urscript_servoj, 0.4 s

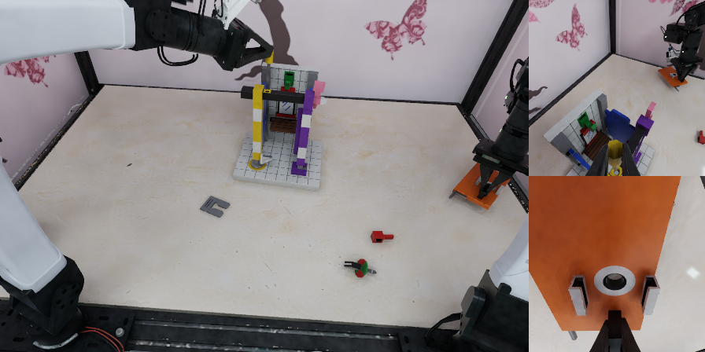R joints -24 119 91 -71 0 20, 322 -444 52, -15 7 -99, -68 -73 6, 10. L joints -22 91 77 -11 36 15, 393 30 294, 45 -82 -35, -88 -48 0, 14. Camera -193 5 543, 72 2 -69, 5 -100 3
servoj([-0.4110, 2.0726, 1.5830, -1.2475, 0.0021, 0.3485]) # right
rq_move(229) # right
servoj([-0.3905, 1.5878, 1.3460, -0.1881, 0.6267, 0.2569]) # left
rq_move(217) # left

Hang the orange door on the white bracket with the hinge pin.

servoj([0.0099, 1.5937, 1.0745, -0.6820, 0.4107, 0.2697]) # right
rq_move(255) # right
rq_move(255) # left
